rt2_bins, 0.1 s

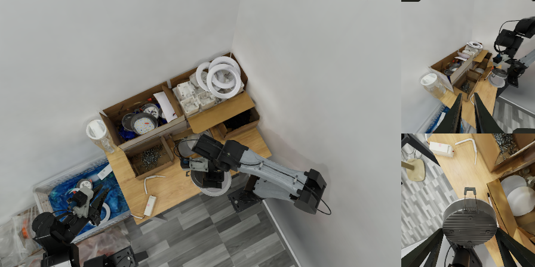R 131 -162 143, 3 32 -95, 87 -47 -13, 89. L 200 153 308, 48 -83 -27, -86 -50 1, 22. Camera -43 -59 1278, 27 -13 -96, -45 -89 -1

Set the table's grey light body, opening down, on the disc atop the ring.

0 125 124 119 113 132 132 25 128 128 128 128 128 128 193
